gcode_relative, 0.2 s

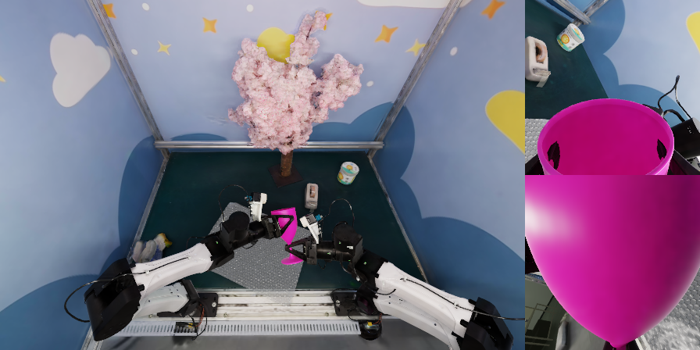R 136 -38 181, 16 96 -24, 56 -29 -78, 8. L 214 -22 233, 46 -88 -15, -44 -37 82, 80. Camera -123 59 874, 63 -1 -77, -1 -100 1

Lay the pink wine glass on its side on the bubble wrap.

T1 G91 G1 X-0.9 Y-0.2 Z-1.0 A-0.2 B0.7 C0.2 S0.5
T2 G91 G1 X0.4 Y0.4 Z-1.2 A0.1 B0.2 C0.0 S38.8
